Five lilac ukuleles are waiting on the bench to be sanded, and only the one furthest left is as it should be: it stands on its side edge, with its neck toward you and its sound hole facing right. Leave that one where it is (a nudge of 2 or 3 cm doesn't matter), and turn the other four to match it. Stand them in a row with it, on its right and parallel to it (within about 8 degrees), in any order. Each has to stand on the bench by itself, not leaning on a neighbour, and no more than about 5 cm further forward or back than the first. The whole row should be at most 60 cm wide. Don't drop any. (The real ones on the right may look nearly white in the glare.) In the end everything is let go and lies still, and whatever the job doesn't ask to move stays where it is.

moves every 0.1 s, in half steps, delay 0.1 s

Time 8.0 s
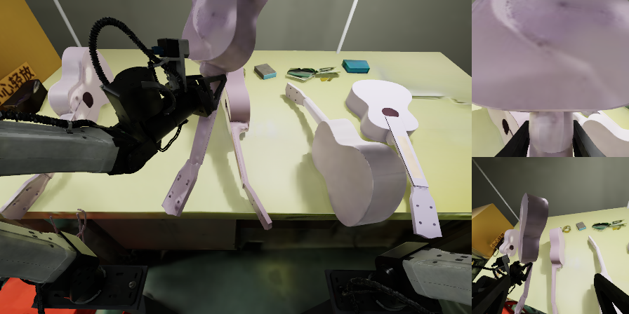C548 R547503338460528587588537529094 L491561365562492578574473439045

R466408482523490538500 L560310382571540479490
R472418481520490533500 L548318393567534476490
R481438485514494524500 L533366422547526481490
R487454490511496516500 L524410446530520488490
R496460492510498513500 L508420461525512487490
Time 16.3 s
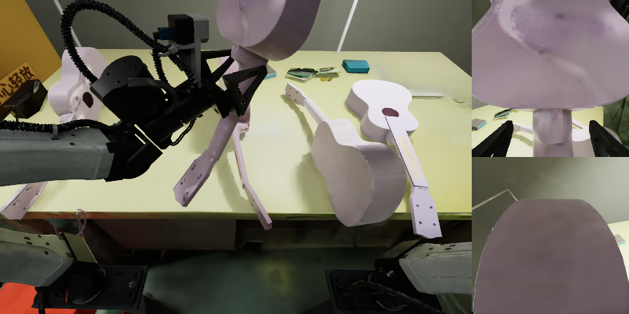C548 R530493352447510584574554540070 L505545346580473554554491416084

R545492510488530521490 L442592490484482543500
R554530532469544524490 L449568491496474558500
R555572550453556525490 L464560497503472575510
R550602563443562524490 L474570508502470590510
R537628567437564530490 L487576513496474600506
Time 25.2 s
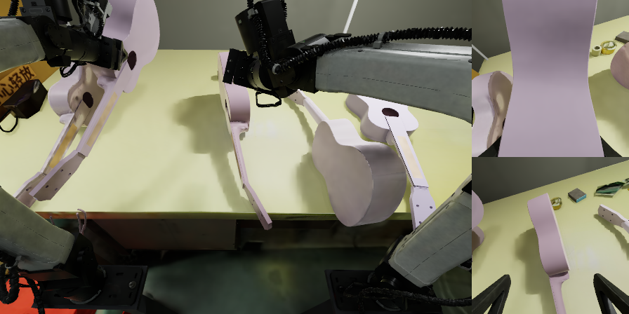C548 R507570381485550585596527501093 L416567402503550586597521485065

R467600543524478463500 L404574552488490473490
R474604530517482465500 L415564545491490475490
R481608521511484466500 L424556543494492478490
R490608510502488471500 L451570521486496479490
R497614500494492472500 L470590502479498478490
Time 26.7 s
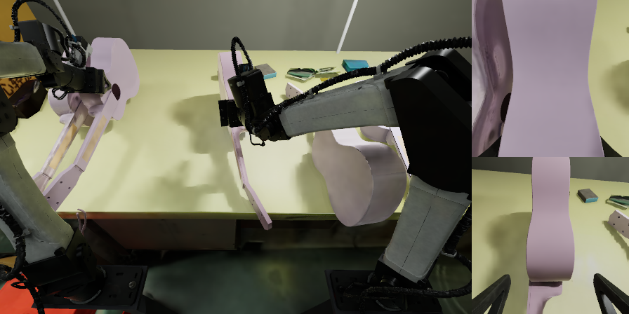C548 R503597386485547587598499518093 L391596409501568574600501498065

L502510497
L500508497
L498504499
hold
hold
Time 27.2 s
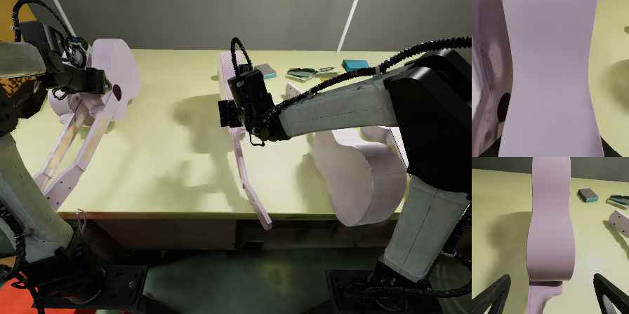C548 R503597386485547587598499518093 L391597409502568573600499498065

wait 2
R490478530505498506500 L505506506508502503490
R480456558511496511500 L513510513515504507490
R476464583513496513500 L513528510515504507490
R479480593513496510500 L514544505512504504490
R488514584505496504500 L508532506512502504490
R489538573497496500500 L504518511512502504490
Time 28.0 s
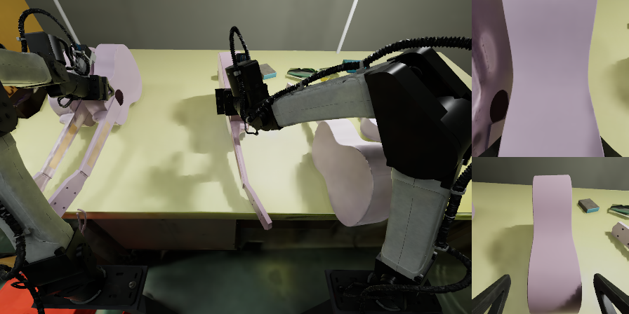C548 R500594397485541590599502516093 L392602408502567574600500498065

R485530552 L503500515512502504490
R482516539 L503488515512502504490
R488512516499494502500 L505506506504502501490
R493516502498494499500 L504524501498500499490
R496514499497494498500 L504522501
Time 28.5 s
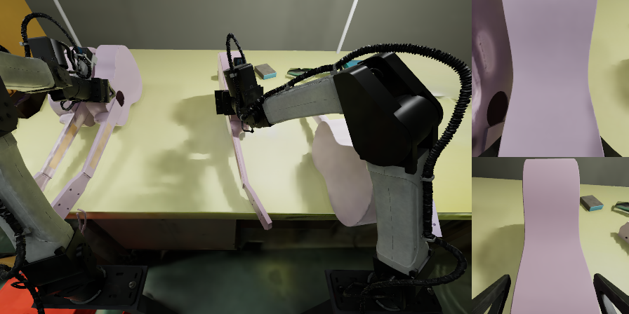C548 R499601404486543589599500516093 L391603409501565576600501498065

R497514500498494499500 L504518501
R499514502497496500460 L504508501503502500530
R499514502497496500460 L504508501500502500530
R499514502497496500460 L506510499500502500526
R499514502497496500460 L505518491
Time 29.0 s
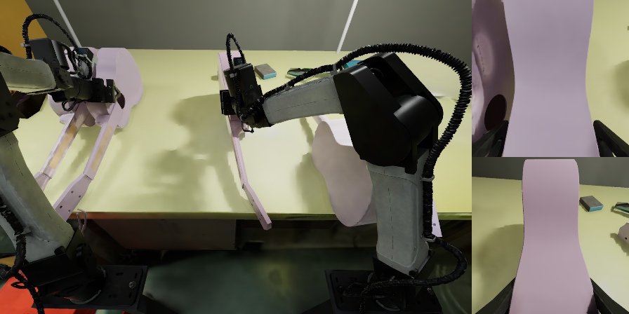C548 R499601404486543589599500516065 L391603410502564577600501497093

R497514500497494500460 L506522489494500498500
R497514500497496500460 L504522488493500499500
R494440508510498510490 L511524460485500496500
R489366517524498521490 L515526431479502494500
R485348513524498524490 L515506408478502493500
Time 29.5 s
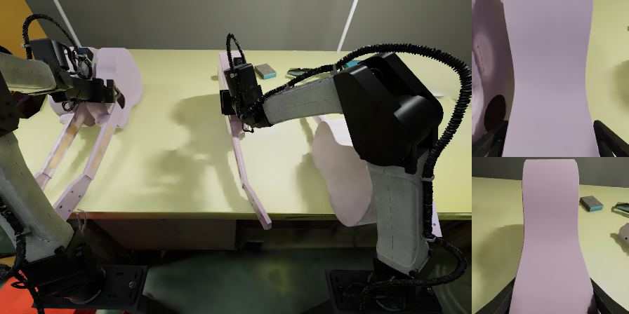C548 R499601404486543589599500516065 L392605409502565576600500497093

R481328511524496528490 L511468397483502492500
R468292503528498559490 L511406405496502489500
R457256497532502590490 L518374408504502485500
R447268490526504611490 L547382425502508474500
R443286486520506621490 L574404441495512464500
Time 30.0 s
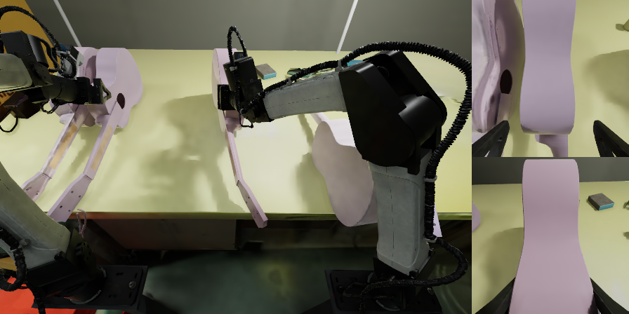C548 R495596404478543587597515518065 L393593395506566575600494498093

R434306487521502627490 L587446459482514451500
R429320491521500630490 L590464471476514443500
R434316494524498632490 L591462474474514439500
R441322495526496634490 L597464476472514438500
R446330494524494632490 L598466475468514437500
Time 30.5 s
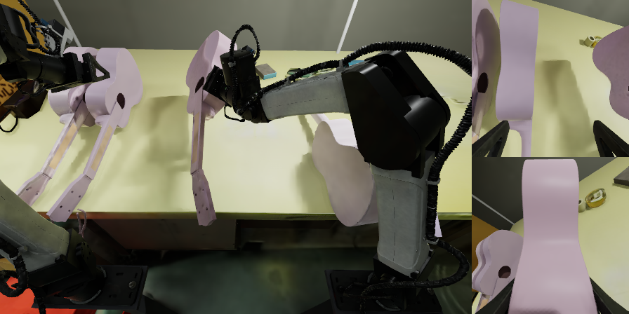C548 R484585402461527588574566512065 L403578392527563573595469491093

R449342491521490630490 L599466470466514436500
R452346483518484630490 L596458468466514436500
R454338477518480630490 L594454467465514438500
R464332472520476631490 L590448466464514439500
R472324468521474630490 L587448463464514439500
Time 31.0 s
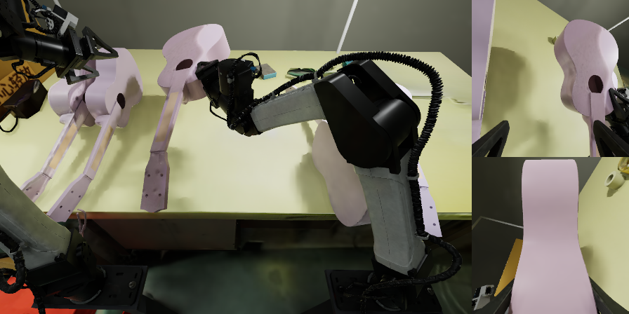C548 R475580402451503587523597509065 L417568391552557564579439490093

R478324463521472627490 L582448462464514442500
R482326461521470623490 L578448461464514445500
R483336459521472610490 L570454468467514454500
R485348458522472596490 L562460472472514461500
R479412469511480564490 L547478478476512472500
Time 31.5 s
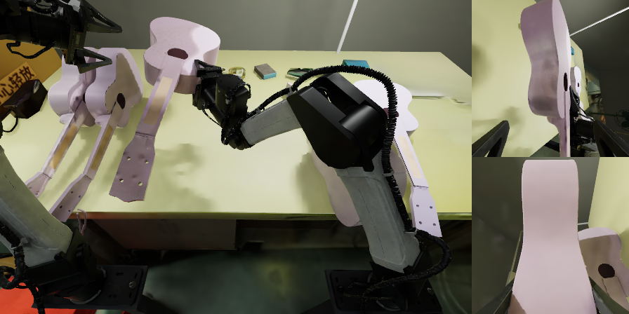C548 R469577400448482583471596503065 L428556389570546555559419493093

R472472481500486536490 L536494483477508480500
R480468487503490525490 L525504484481506485500
R486446489507494523490 L522506484483506489500
R493414490513496525490 L519504485485504491500
R497392488518496526490 L518504483486504492500
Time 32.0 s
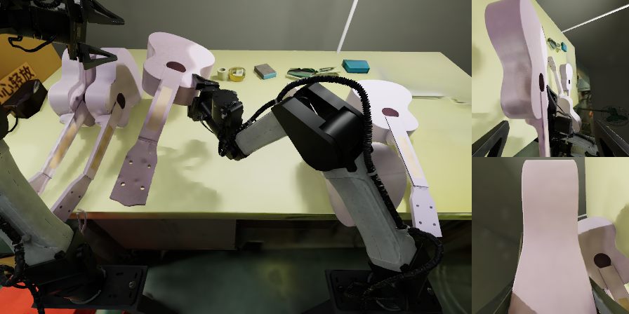C548 R466587399446485582464593493065 L431554389574543551553415495093

R497390488519496527490 L518504483488504493500
R497390488519496527490 L518504483488506493500
R497392488520496526490 L517504485489504494500
R500402487518498522490 L511504489491504495500
R504420488517498518490 L506504492495502496500
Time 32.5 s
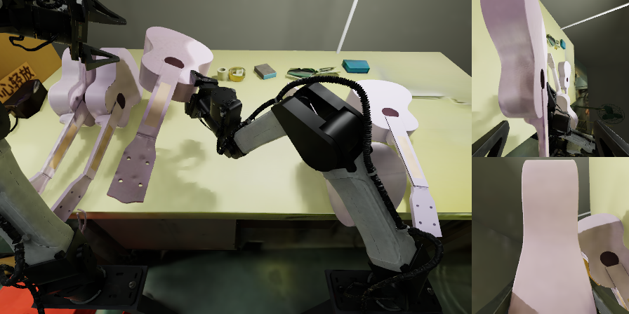C548 R465583399446480582459591495065 L433554388576543548551414498093

R507440491510500513490 L501502496
R508452496508500509490
R507462498506500505490
R506474499
R503490500
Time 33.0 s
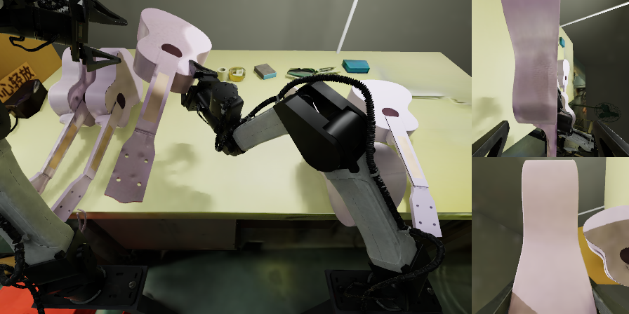C548 R465575398447472580453588499065 L434554387577543547549413499093

R500504503
R499512504
R499514504
R499514504
R498514503
R498514503
R498514503
R498512503
R498512503
R498512503
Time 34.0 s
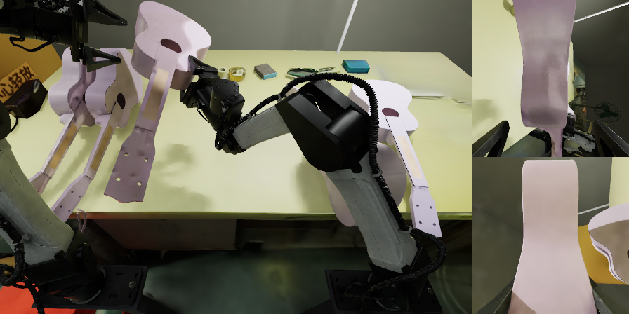C548 R465572397447470579452588501065 L434554387577543547549413499093

R498512503
R499512502
R499510502
R499508502
R499508502
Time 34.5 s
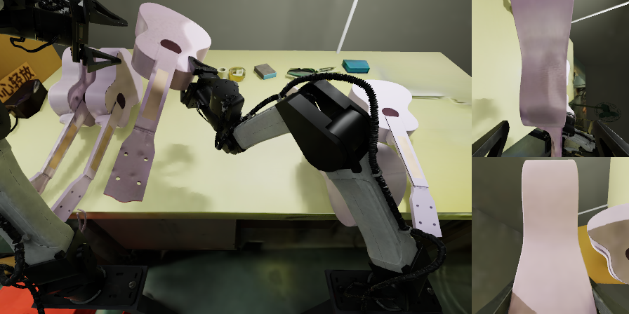C548 R465573397446471579452588500065 L434554387577543546549413499093

R500506500
R500506500 L502502514509498505500
R500504500 L503504525519494507500
R500504500 L512518530517494508500
R500504500 L525518530512494504500
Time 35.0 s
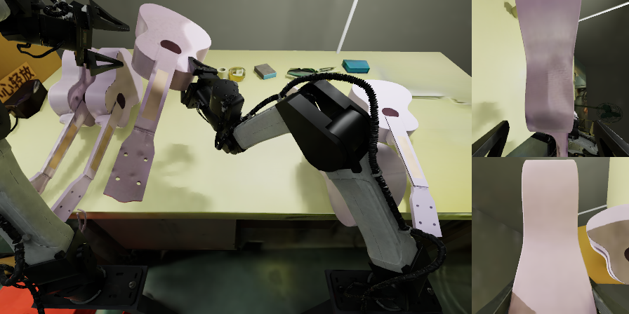C548 R465573397446471579453588500065 L434559389577543547549413498093

R500504500 L536506533512496504500
R500504500 L537504534508494503500
R500504500 L535494530508494503500
R500504500 L533494526505494504500
L529500518499494502500
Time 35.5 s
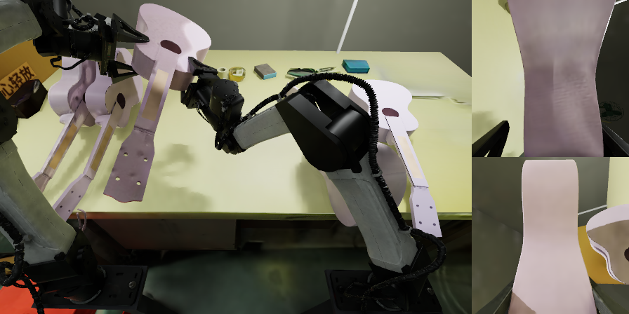C548 R465573397446471579453588500065 L442565393579541546548413495093

L527506514494496501500
L514506511493494502500
L504504511495492504500
L496504512496492505500
L494504511498492503500
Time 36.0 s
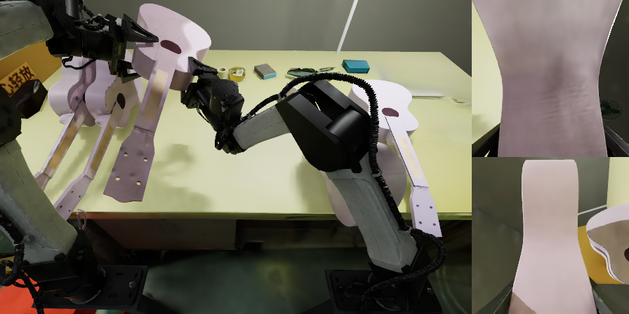C548 R465573397446471579453588500065 L447565394580540544547412495094

L494504511498492503500
L494504511498492503500
L495504509498494503500
L498502506
hold
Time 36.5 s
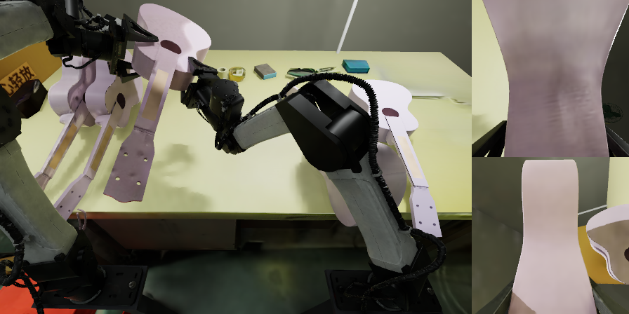C548 R465573397446471579453588500065 L446565395579541546548412497094

hold
hold
hold
hold
L502498501502500501460
